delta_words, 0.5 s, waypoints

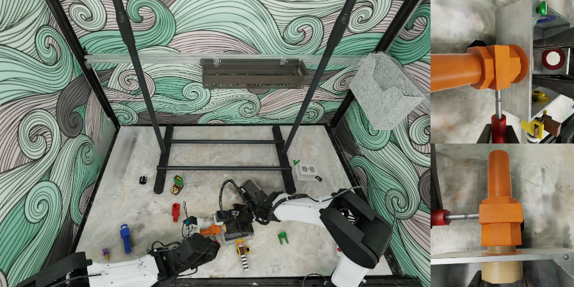R 55 820 261, -61 78 -12, -17 2 99, 29. L 8 807 191, 61 68 40, 69 -71 14, 11. Camera 844, 1 78 63, 100 -1 0

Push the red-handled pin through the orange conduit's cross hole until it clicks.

R right 1 away 2 tipaway 0 close 29 L right 4 up 1 near 3 tipnear 2 cw 1 tipright 1 close 11
